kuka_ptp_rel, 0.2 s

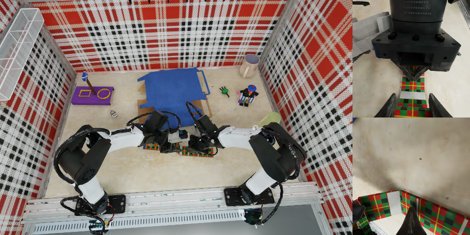R joints 34 94 38 -11 -25 48, 221 -73 17, 6 55 -84, -13 -83 -55, 0. L joints -42 103 52 -7 36 41, 226 -33 59, -7 -73 -68, -100 8 1, 45. Camera -111 3 874, 51 -3 -86, -6 -100 0

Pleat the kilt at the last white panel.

R: PTP_REL {A1 0.00, A2 0.11, A3 -0.05, A4 0.17, A5 -0.01, A6 0.01}
L: PTP_REL {A1 0.16, A2 0.34, A3 -0.87, A4 1.18, A5 0.14, A6 0.12}
L: GRIP(29.6)
